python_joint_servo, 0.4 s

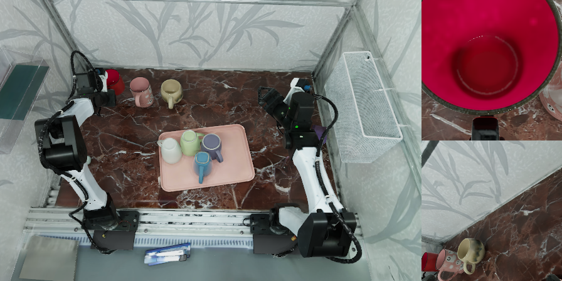R joints 2 64 51 -7 -16 44, 375 -241 293, 88 32 -34, -2 -69 -72, 77. L joints 12 108 72 -10 5 6, 493 381 109, 68 1 -73, 3 -100 1, 14. Camera -163 -46 989, 46 -1 -89, 2 -100 2
right.servo_j([0.038, 1.114, 0.895, -0.122, -0.286, 0.764])
right.gripper.move(0.077)
left.servo_j([0.210, 1.887, 1.251, -0.181, 0.094, 0.107])
left.gripper.move(0.014)

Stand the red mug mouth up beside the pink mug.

right.servo_j([0.027, 1.121, 0.897, -0.169, -0.279, 0.760])
right.gripper.move(0.076)
left.servo_j([0.228, 1.954, 1.234, -0.056, 0.116, 0.155])
left.gripper.move(0.000)
